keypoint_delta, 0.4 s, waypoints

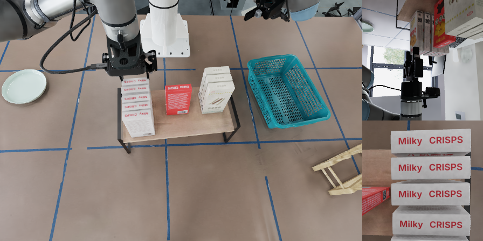R -115 507 372, 0 100 0, -99 0 -13, 76. L 158 339 488, -83 17 -53, 54 0 -84, 87. Camera 798, 5 91 42, 100 -5 0

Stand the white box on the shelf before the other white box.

R500504500496501499504501500 L500500500503500497498500504
